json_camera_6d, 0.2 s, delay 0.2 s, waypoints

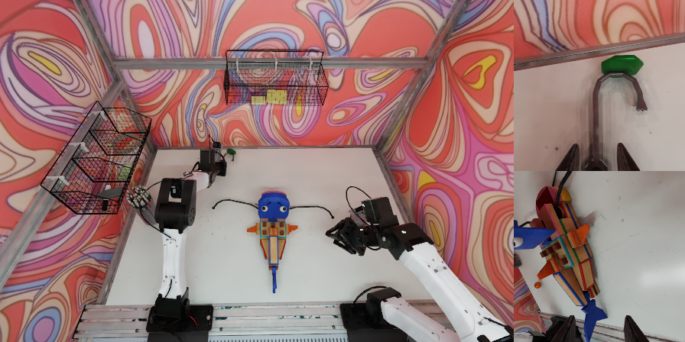R 244 214 773, -53 25 81, 68 70 22, 40. L -171 -35 1125, 16 -26 95, 98 14 -12, 31. Camera 891, 0 -63 -78
{"right": {"position": [0.244, 0.214, 0.773], "rotation": [0.513, -0.666, 0.542, 0.677, 0.702, 0.222], "gripper": 0.040}, "left": {"position": [-0.171, -0.035, 1.125], "rotation": [0.104, -0.956, -0.273, 0.982, 0.142, -0.123], "gripper": 0.031}}

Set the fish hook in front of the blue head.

{"right": {"position": [0.243, 0.213, 0.772], "rotation": [0.517, -0.665, 0.539, 0.676, 0.703, 0.220], "gripper": 0.039}, "left": {"position": [-0.172, -0.040, 1.123], "rotation": [0.106, -0.951, -0.290, 0.983, 0.144, -0.115], "gripper": 0.031}}
